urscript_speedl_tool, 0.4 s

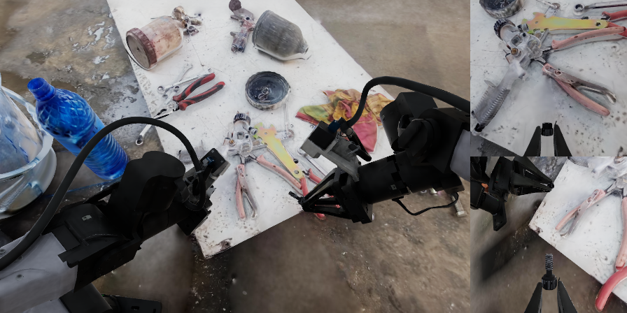R 103 446 144, -76 64 -6, 39 53 75, 13. L -80 498 191, 43 73 54, 66 15 -73, 11. Camera 562, -4 88 46, 100 5 0

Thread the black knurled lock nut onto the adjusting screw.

speedl(in_tool([0.022, -0.001, 0.012, 0.00, 0.00, 0.00]), a=5) # right
rq_move(255) # right
speedl(in_tool([0.050, -0.005, -0.004, -0.25, 0.24, 0.67]), a=5) # left
rq_move(255) # left
